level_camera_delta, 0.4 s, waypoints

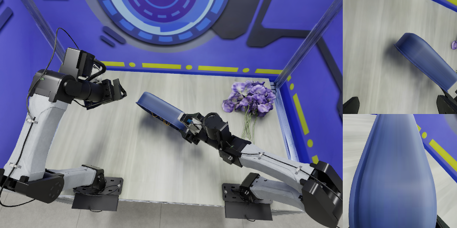R 51 706 364, -66 41 63, 55 -32 77, 68. L -207 562 392, 31 85 42, 93 -37 7, 91. Camera 873, 0 87 50, 100 0 0

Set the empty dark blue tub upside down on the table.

R499505498519488479482 L429495519507510527501
